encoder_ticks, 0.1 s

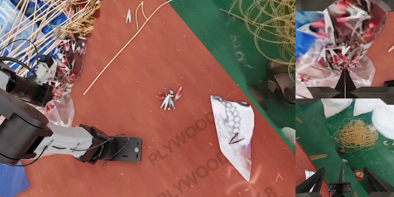R joints -14 76 99 -83 -7 -11, 276 -357 327, 51 -1 -86, -1 -100 0, 92. L joints 54 93 51 -49 0 69, 148 515 29, -1 -1 -100, -26 -96 1, 3. Camera 2 -4 844, 17 23 -96, 5 -97 -23
1891,2916,3175,1105,1974,1919,92,2664,3107,2628,1494,2044,2837,3

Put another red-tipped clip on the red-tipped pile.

1891,2916,3175,1105,1974,1919,92,2662,3112,2633,1489,2045,2835,14
